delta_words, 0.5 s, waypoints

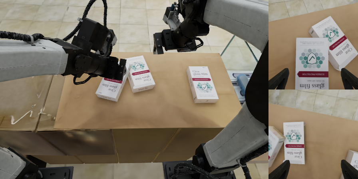R 136 420 448, -21 91 37, 96 11 27, 93. L -60 463 391, 33 79 52, 93 -17 -33, 93. Camera 558, 3 84 55, 100 -4 0

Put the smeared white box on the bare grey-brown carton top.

R open 1 L left 4 down 22 near 6 tipnear 2 tipleft 3 open 1
